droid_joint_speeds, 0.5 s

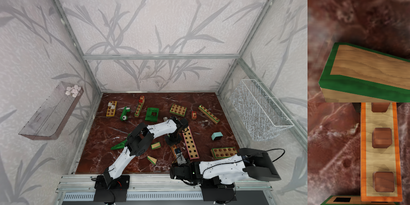R joints 87 78 27 -25 32 64, 101 -94 19, 54 18 -82, 32 -95 1, 63. L joints -56 133 107 -66 9 -75, 218 -72 16, -16 -4 -99, 32 -95 -1, 31. Camera -116 56 886, 64 0 -77, -1 -100 -1

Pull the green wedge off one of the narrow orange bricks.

[-0.03, -0.04, 0.03, -0.09, -0.10, -0.04, 0.77, 0.00, 0.00, 0.00, 0.00, 0.00, 0.00, 1.00]
